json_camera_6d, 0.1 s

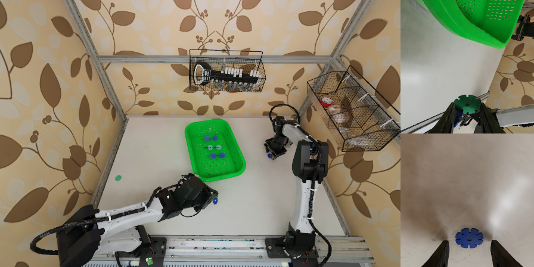R 398 119 1022, 0 64 77, 39 71 -59, 49. L 57 261 768, 71 13 70, 52 -76 -39, 31. Camera 882, 0 -64 -77
{"right": {"position": [0.398, 0.119, 1.022], "rotation": [0.923, -0.294, 0.249, 0.385, 0.709, -0.591], "gripper": 0.049}, "left": {"position": [0.057, 0.261, 0.768], "rotation": [-0.479, -0.640, 0.600, 0.522, -0.758, -0.392], "gripper": 0.031}}

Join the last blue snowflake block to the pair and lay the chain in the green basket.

{"right": {"position": [0.399, 0.120, 1.023], "rotation": [0.923, -0.298, 0.244, 0.385, 0.713, -0.585], "gripper": 0.050}, "left": {"position": [0.057, 0.261, 0.768], "rotation": [-0.480, -0.640, 0.600, 0.523, -0.758, -0.391], "gripper": 0.020}}
